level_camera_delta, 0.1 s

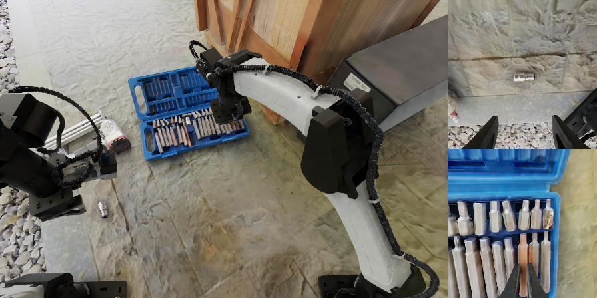R 27 519 412, 7 95 29, 96 -14 26, 8. L -308 448 140, 2 100 0, 46 -1 -89, 58. Camera 561, 1 86 50, 100 -1 0

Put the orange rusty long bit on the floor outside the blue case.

R499506505503501501506 L500500500500500500501
